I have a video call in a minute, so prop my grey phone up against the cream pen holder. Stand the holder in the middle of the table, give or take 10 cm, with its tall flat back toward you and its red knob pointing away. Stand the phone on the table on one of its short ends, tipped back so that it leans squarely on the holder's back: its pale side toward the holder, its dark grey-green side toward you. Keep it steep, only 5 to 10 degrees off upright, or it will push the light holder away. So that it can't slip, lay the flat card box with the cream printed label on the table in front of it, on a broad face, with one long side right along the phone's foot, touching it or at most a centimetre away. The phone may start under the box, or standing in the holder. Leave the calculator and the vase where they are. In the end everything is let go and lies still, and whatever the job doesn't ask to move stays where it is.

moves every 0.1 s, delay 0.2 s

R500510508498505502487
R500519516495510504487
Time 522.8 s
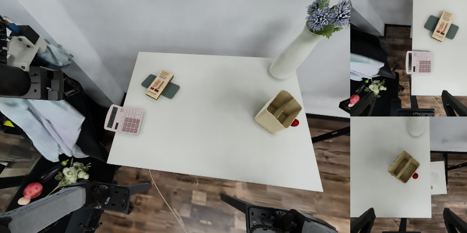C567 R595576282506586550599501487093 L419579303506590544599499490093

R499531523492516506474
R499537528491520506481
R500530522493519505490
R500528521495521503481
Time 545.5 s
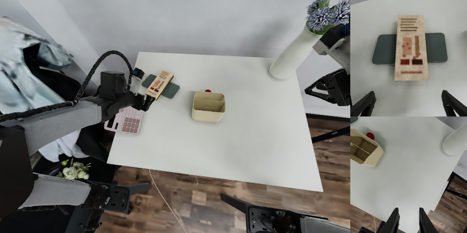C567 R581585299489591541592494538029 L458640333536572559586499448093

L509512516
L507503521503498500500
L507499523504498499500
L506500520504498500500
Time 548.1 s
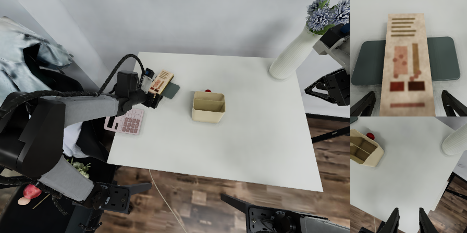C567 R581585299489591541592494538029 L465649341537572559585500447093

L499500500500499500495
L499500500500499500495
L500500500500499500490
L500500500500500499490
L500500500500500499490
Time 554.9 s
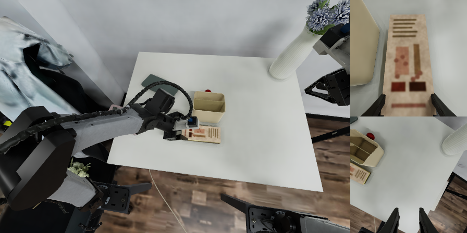C567 R581585299489591541592494538029 L503648291567574492488499401057

L499497495498503497500
L499497496498502497500
L499497496498502497500
L499497495498502497500
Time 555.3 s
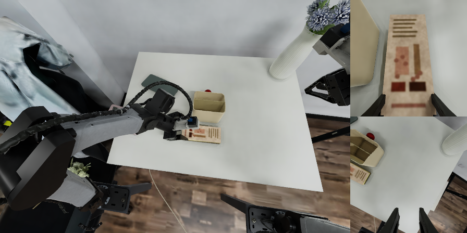C567 R581585299489591541592494538029 L503648291567574491487500401057

L499497495498502497500
L499497495498502497500
L499497496498502497500
L499497496498502497500
L499497496498502497500
L499498496498502498500
L499498496498502498500
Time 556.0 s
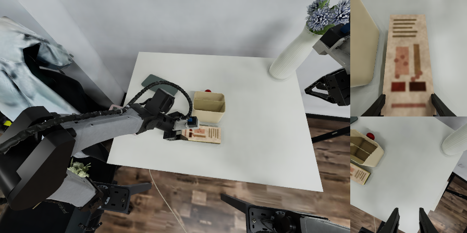C567 R581585299489591541592494539029 L503648291567573491487500401057

L499498496498502498500
L499498496498502498500
L499498496498501498500
L499498496498501498500
L499498496498501498500
L499500499
L500501502
L500502502
L501503503
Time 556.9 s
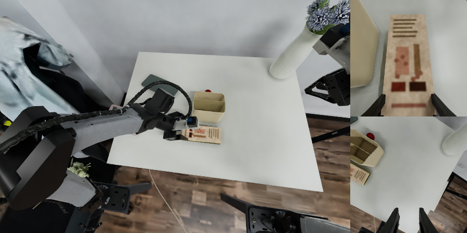C567 R581585299489591541592494539029 L503648291568573490487499401057

L503502505
L503501505
L503502504
L503499502
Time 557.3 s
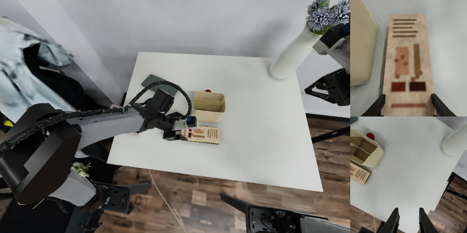C567 R581585299489591541592494539029 L503650291567573489487497401057

L502499502
L502499501
L501498501
L501498501
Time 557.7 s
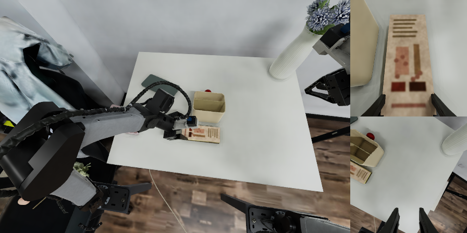C567 R581585299489591541592494539029 L503651292568573490487498401057

L501498500
L501498500
L501498500
L501498500
L501498500
L501498501
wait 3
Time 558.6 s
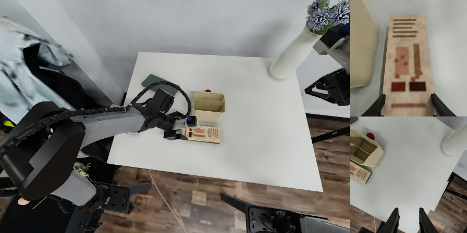C567 R581585299489591541592494539029 L503651292568572489486498401057

hold
hold
hold
hold
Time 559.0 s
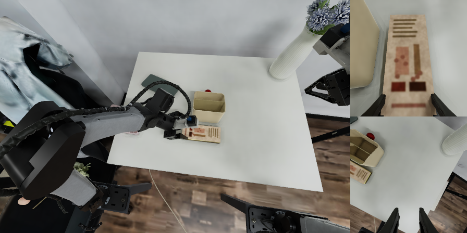C567 R581585299489591541592494539029 L503650292569572489486498401057

hold
L500501499500500501514
L500500499500500501511
L499501499500500501507
L498502499
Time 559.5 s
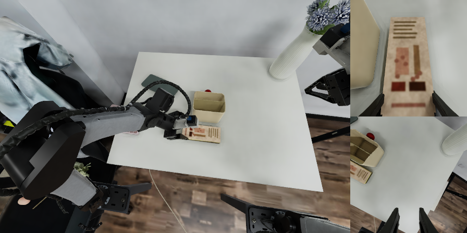C567 R581585299489591541592494539029 L504650293569571489486499401064

L498503498
L498503498
L489490498
L481478498
L471466495
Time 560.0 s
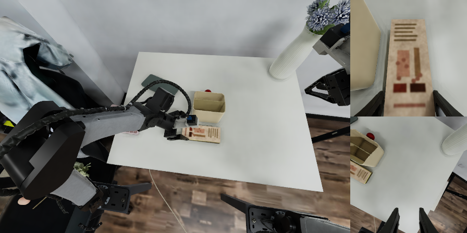C567 R581585299489591541592494539029 L504650293569571489485499401068

L467456491
L471462491497496504500
L474474492492492508500
L482489497487486512500
